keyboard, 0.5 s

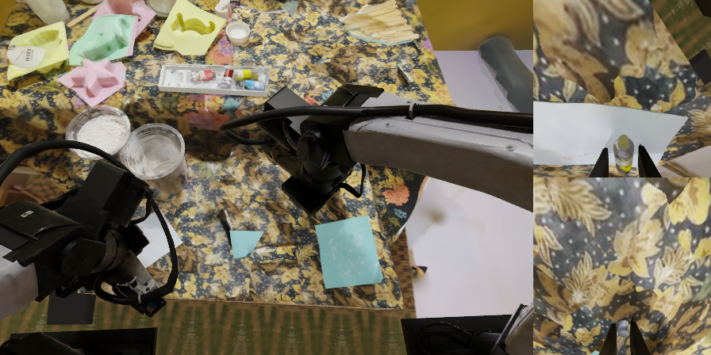R 89 545 191, 1 100 -1, 70 0 71, 9. L -234 545 98, -17 97 17, -72 -1 -69, 22. Camera 562, 2 92 39, 100 -2 0

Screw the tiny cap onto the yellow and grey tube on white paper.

R> d2 f1 s1 k1 x5 L> a1 x10
